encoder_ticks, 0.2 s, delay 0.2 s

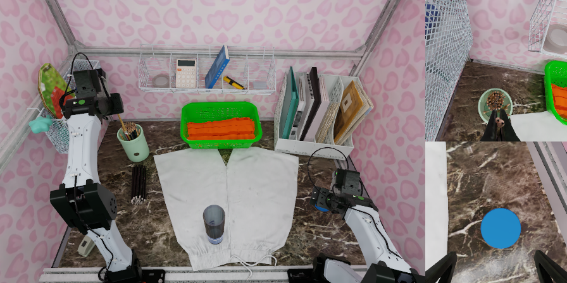R joints -15 60 35 -34 3 6, 247 -380 79, 47 -18 -86, -37 -93 0, 91. L joints 12 105 120 -51 4 -1, 501 395 335, 78 10 -61, 16 -99 5, 5. Camera -128 40 876, 64 0 -77, 0 -100 -1
1876,2726,2442,1659,2081,2118,91,2180,3248,3409,1465,2092,2032,5

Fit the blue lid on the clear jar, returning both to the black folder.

1849,2749,2430,1689,2062,2078,93,2184,3248,3424,1470,2075,2055,0
